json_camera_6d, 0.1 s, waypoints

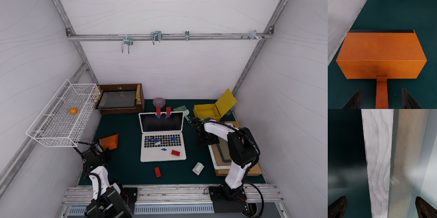R 314 242 907, 45 59 67, 89 -31 -33, 92. L -384 278 855, -22 -6 97, 95 -25 20, 55. Camera 890, 0 -66 -75
{"right": {"position": [0.314, 0.242, 0.907], "rotation": [-0.012, -0.746, 0.665, 0.891, -0.311, -0.332], "gripper": 0.092}, "left": {"position": [-0.384, 0.278, 0.855], "rotation": [-0.233, -0.966, -0.115, 0.947, -0.252, 0.199], "gripper": 0.055}}

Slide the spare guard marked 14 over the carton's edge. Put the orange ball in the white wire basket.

{"right": {"position": [0.318, 0.228, 0.892], "rotation": [-0.003, -0.746, 0.666, 0.886, -0.311, -0.344], "gripper": 0.092}, "left": {"position": [-0.384, 0.278, 0.855], "rotation": [-0.233, -0.965, -0.119, 0.945, -0.254, 0.206], "gripper": 0.055}}
